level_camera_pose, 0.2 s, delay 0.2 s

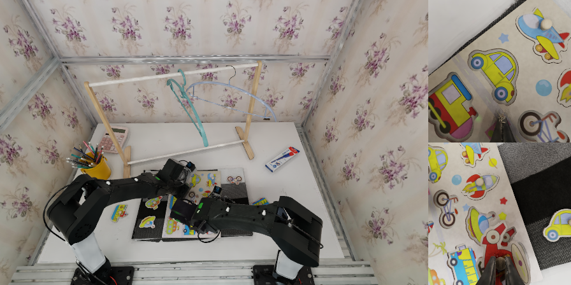R -14 803 322, 8 88 46, 94 9 -34, 12. L -116 845 462, 34 85 41, 78 -1 -63, 0. Camera 875, 0 76 65, 100 -1 0
R496701330508588546594509466012 L471711365534585541578499437000

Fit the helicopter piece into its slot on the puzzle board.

R497704328516587546590507456000 L469714364530587538578500438000
